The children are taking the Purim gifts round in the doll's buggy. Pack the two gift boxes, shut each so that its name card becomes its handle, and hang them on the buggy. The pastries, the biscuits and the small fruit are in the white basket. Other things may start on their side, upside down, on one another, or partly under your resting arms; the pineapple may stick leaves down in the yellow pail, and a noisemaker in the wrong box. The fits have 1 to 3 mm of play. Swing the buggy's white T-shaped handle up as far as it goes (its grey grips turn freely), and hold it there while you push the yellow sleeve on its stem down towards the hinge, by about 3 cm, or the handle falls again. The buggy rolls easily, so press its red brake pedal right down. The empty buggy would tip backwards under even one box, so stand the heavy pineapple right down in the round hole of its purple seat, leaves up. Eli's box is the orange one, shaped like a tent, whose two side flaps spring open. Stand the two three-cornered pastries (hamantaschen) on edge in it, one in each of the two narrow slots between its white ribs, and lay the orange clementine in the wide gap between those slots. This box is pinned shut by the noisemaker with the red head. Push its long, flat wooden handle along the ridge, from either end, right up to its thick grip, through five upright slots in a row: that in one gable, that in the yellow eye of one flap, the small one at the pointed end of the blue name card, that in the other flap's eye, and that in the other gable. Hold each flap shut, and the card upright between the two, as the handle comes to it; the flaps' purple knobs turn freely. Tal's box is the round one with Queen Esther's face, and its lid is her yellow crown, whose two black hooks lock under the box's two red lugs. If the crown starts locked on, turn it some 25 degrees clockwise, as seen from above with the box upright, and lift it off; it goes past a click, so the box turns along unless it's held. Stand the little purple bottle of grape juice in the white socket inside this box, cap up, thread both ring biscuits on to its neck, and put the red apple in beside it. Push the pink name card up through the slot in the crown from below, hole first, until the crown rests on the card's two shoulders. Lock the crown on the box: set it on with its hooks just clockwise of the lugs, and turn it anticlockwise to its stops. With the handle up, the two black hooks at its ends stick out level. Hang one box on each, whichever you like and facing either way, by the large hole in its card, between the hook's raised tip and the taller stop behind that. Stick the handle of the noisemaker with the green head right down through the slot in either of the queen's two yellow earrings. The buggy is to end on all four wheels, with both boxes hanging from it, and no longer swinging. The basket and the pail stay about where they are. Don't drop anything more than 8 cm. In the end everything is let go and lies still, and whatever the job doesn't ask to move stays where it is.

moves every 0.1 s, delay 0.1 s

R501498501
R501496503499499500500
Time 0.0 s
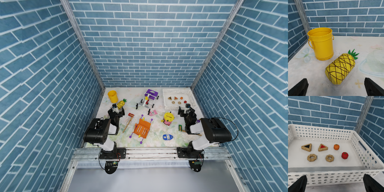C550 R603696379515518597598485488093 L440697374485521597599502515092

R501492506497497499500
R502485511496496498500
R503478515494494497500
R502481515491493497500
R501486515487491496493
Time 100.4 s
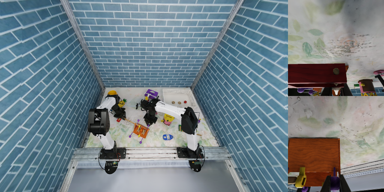C550 R513701331487596474591501458016 L460702348538591481542501591015

R500499499
R500499498
R500499498
R500499498
hold
L501500499
L503500498
L505500497
L507500497
L508500496
L509499495
R498499500 L507499495
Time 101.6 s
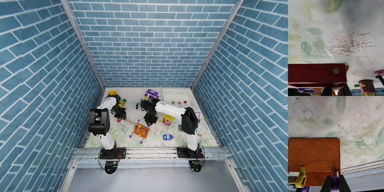C550 R514701331488596474591500458016 L461702348537591481543501590015

R498499500 L505498496
R498499500 L503498497
R498499500 L503498497
R498499500 L503498498
R498499500 L503498498
R498499500 L503498498
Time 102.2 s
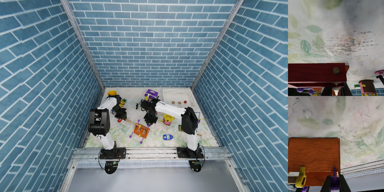C550 R514701331488596474591500458016 L462703347537591481542502591015

R498499500 L502498498
R498499500 L501498499
R498499500
R498499500
R498499500
R498499500
R498499500
R498499500
R498499500
R498499500
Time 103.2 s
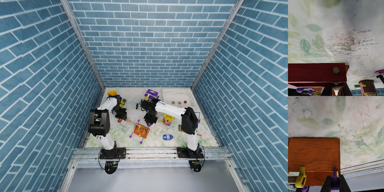C550 R514701331488596474591500458016 L463702347537591482543501590015

R498500501
R498500501
R498500501
R498500502
R498501502
R499501502
R499501502
R499501502
R499501502 L505500499
L508500497501501499490
L510499496
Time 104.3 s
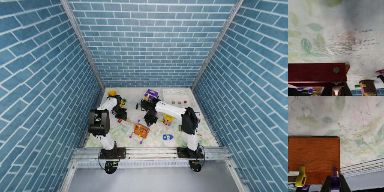C550 R514701330487595473591500458016 L463702347537591481542502591015

L510500496
L508501496
R502502500 L507502496
R502502500 L508502496501500499490
R502502500 L508502496
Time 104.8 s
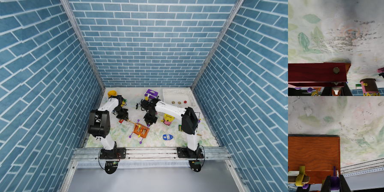C550 R513701330486595473591501458016 L466702345536591481544501590015

R502502500 L505502498
R502502500 L503502499
R502502500 L501502500
R502502500 L501502500
R502502500
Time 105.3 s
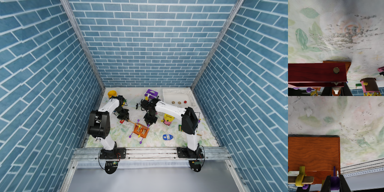C550 R513701331486595473591501458016 L468701345537591481543501590015

R502501500
R502501499
hold
hold
hold
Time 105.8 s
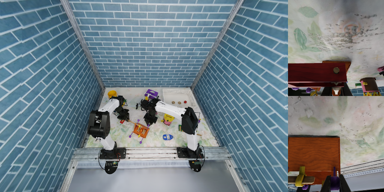C550 R513701331487596474591501458016 L468702345537591482543500590015

hold
R500501499499500500516
R500500500499500500516
R504489503499500499512 L498500499
R510477506500499498500 L498500496
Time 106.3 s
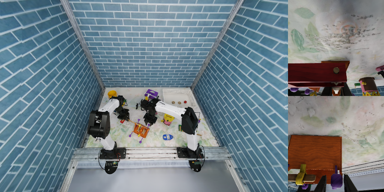C550 R512701331485595474591503458031 L469702346538591483543499590015

R515471502502492498500 L498500496
R519472496504484498500 L498500496
R526478491505479498500 L498500496
R527477489507476499500 L498500496
R527476490509475500506 L498500496
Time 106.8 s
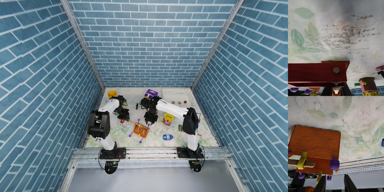C550 R514694330486596474595506471031 L469702346538591483543499590015

R528479489509474499506 L498500497
R527483488509473499505 L498500497
R527485488509473499500 L498500498
R527485489509473499500 L499501499
R526485489510473499500
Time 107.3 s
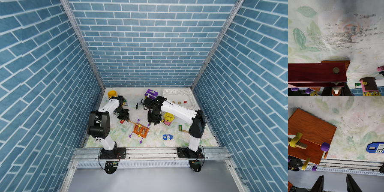C550 R520687326488597480599513502038 L469702345538591482543500590015

R526487489509472499505
R527489489509472498505
R528493488508472498505
R529496488508472498500
R530501487507472497500
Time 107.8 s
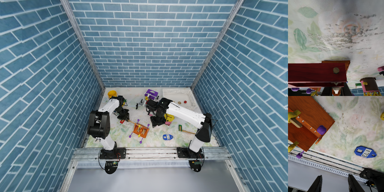C550 R527683321491599486593514535044 L468702345537591482544500590015

R529504487507472498500
R529510486506472497506
R528515486506472497506
R527520487505472497507
R526523489504472497500
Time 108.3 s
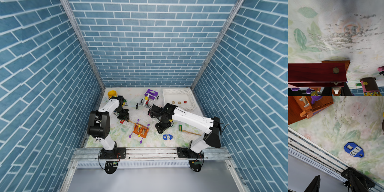C550 R538688314498599487576510564051 L468702345537591482544500590015

R523524493504472497506
R520523496505472497500
R516521500505472497506
R515520502505472497500
R512518506505472497505
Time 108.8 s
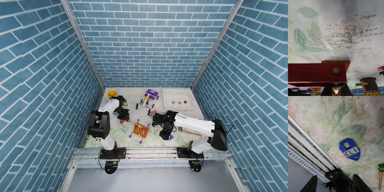C550 R546698309506599488551507586060 L468702345537591482544500590015

R511517508505472497500
R508516511505472496505
R507515512504474496500
R506512511503479496500
R507512509503482495500
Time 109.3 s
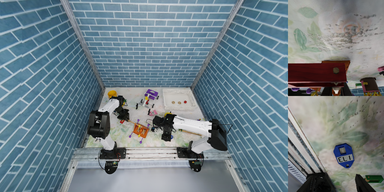C550 R548704310511599494525503597067 L468702345537591482544500590015

R507510508502484495500
R507510508502485494500
R507510507502486494500
R508510507502486494505
R508510506502486494505
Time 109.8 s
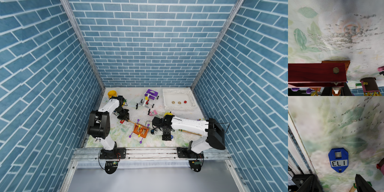C550 R549708312514599498504501600068 L468702345537591482544500590015

R507507505502490495500
R506505504501493495500
R506503503501496496500
R507502502501498496500
R507502502501498496500
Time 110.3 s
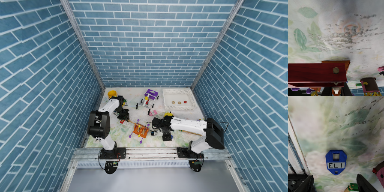C550 R549710313515599500495500600071 L468702345537591482544500590015

R507502501501499496500
R506501501501499496500
R505501500500500497500
R504500499
R504500499
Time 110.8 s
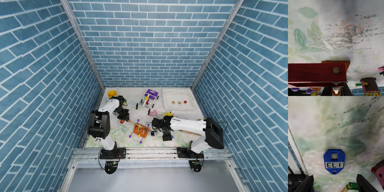C550 R550710314517599502494499600071 L468702345537591482544500590015

R503499499
R502500499
hold
hold
hold
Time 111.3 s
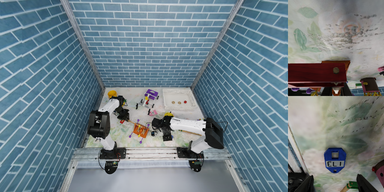C550 R551710314518598502494500600071 L468702345537591482544500590015

hold
R502508501
R504516501
R502515501
R498515504
R495514506502501504500
R496515506502501503500
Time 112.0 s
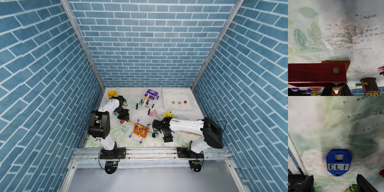C550 R553715313521598500493501600071 L468702345537591482544500590015

R496514505502501503500
R495512506502501503500
R495511506502501504500
R495510506502501504500
R496510506502501503500
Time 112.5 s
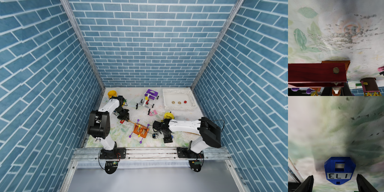C550 R554720312521598500493501600071 L468702345537591482544500590015

R495509506502501503500
R495507506502501503500
R495504506502500503500
R495502505502500503500
R495501505502500503500
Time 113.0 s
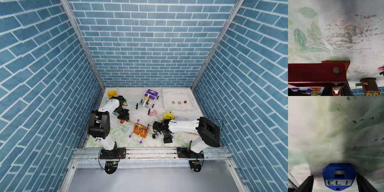C550 R554722313521598500493501600071 L468702345537591482544500590015

R496501505
R496501505
R497500504
R498500503
R499500502
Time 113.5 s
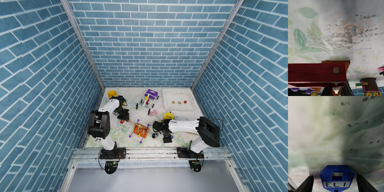C550 R553722314519598501493500600071 L468702345537591482544500590015

R499500502
R499500501500501501465
R499500501501501501465
R498500502501501501480
R498499502501500500489
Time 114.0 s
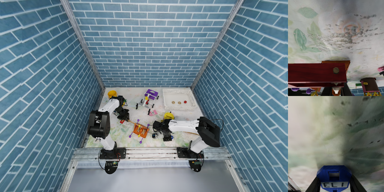C550 R554723313519598500494501600048 L468702345537591482544500590015

R498499502501500500489
R498499502501500500489
R498499502
R498500502
R498499502
R498500502
R499500501
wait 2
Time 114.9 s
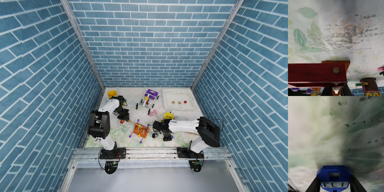C550 R553722314519598501493500600048 L468702345537591482544500590015

hold
R499488499
R500476499
R497464500500501506490
R499456498500503512490
R495458496500504516490
R490463495499504518490
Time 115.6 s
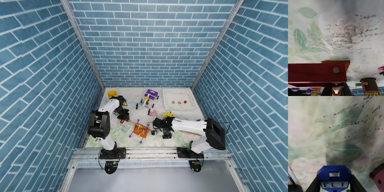C550 R550715317511599507495494600048 L468702345537591482544500590015

R480468492499503520490
R474468492499503522490
R467466494500504524490
R461463496500505526490
R457462497501505527490
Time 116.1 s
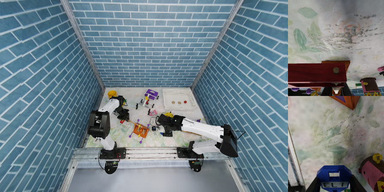C550 R543701319485598514503487599048 L468702345537591482544500590015

R455462496501505528490
R454461496502504529490
R454459497502505529490
R453458499503504530490
R452456500503504531490
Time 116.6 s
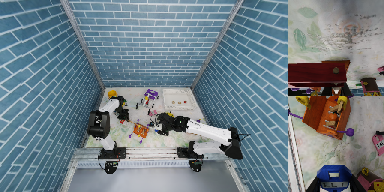C550 R529689320460589521514483598048 L468702345537591482544500590015

R452456501504504531490
R453457500504503532490
R456460500504503531490
R459464501505504531490
R465470502504504530490
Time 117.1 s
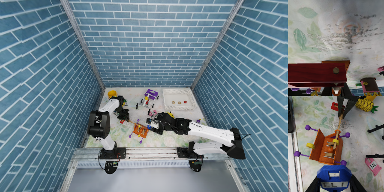C550 R514678321435571529524483596048 L468702345537591482544500590015

R469474504505504531490
R475477506504505530490
R479478506504504530490
R483479506503504530490
R487480507503504530490
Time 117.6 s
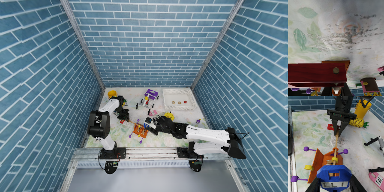C550 R506678323422551536534487593048 L468702345537591482544500590015

R490482508503504529490
R491482507503504528490
R491489507503503524490
R493495507502503521490
R494499505502502517490
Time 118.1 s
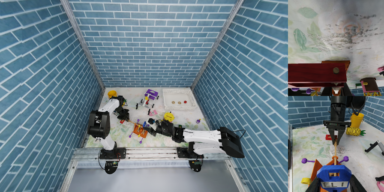C550 R504681325415532541541494591048 L468702345537591482544500590015

R495499504502501515490
R495497503502500513490
R496497502502500511490
R497493501502500509490
R498493500502499508490
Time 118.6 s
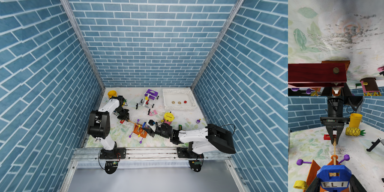C550 R503687326413525543544497590048 L468702345537591482544500590015

R498495499501499507490
R499497499501499506490
R500498498500499505490
R500497498500499505490
R500498498500499504490
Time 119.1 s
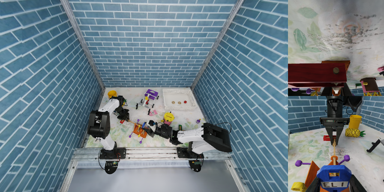C550 R502688327413522544544497590048 L468702345537591482544500590015

R499500498500499504490
R499501498500499503490
R500501498500499504490
R500498498500498504490
R500496498500498504490
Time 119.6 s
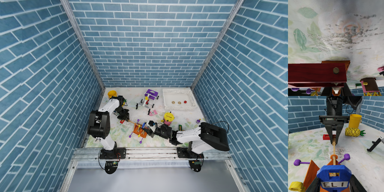C550 R502690327413522544545497589048 L468702345537591482544500590015

R500494498500498504490
R499494497500498504490
R500495497500498504490
R500495497500498504490
R500496497500498503490
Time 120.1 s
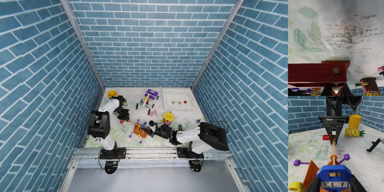C550 R502690327413521544545497589048 L468702345537591482544500590015

R499497498
R499498498
hold
hold
hold
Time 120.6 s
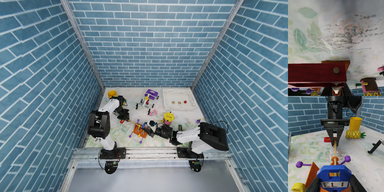C550 R502689326412518543544499590048 L468702345537591482544500590015

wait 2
R498502502
R497503503
R497503503
R497499502
R497495501
R497494501
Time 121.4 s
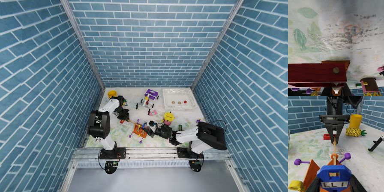C550 R502691327412520543544499590048 L468702345537591482544500590015

R497494501
R497495501
R497495501
R497495501
R497496501
R498497500
hold
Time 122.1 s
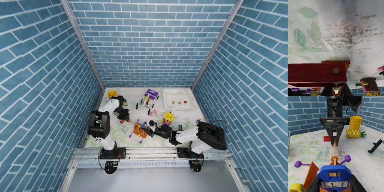C550 R501690327412519543544499590048 L468702345537591482544500590015

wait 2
R498500500
R497500501
R495500502
R495501502
R495501503
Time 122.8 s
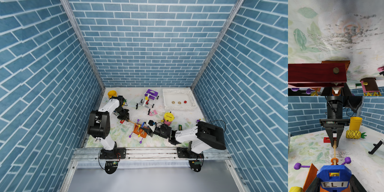C550 R500689328412518543544499590048 L468702345537591482544500590015

R496501502
R495500503
R494500504
R492499505
R492499505
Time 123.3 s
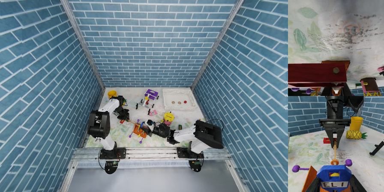C550 R498690328412519543544499590048 L468702345537591482544500590015

R495500503
R498500502
hold
hold
hold
R500499501500500500515
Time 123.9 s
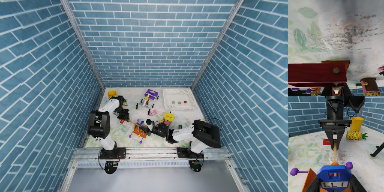C550 R496690329412519543544499590048 L468702345537591482544500590015

R500500501500500500515
R500500501500500500511
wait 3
R510499493
R520496486501501498500
R525494476502504494500
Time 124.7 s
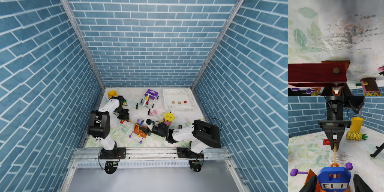C550 R497689329412518543544499590061 L468702345537591482544500590015

R524493469503507490500
R518498466504510485500
R519510470503514480500
R520516476504517476494
R520512480506519476494
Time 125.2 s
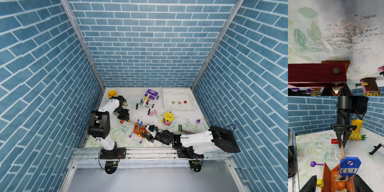C550 R501683315414522547546492588060 L468702345537591482544500590015

R521509482507519477494
R523510482508518477500
R524512483509517477500
R523514483510515476500
R522519484512513475495
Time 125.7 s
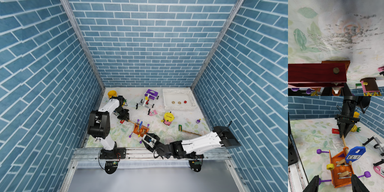C550 R503683302427536559553474581053 L468702345537591482544500590015

R522519485513511474495
R522520485514509474494
R521518485515507474500
R518519487516506473495
R516518490517506473500
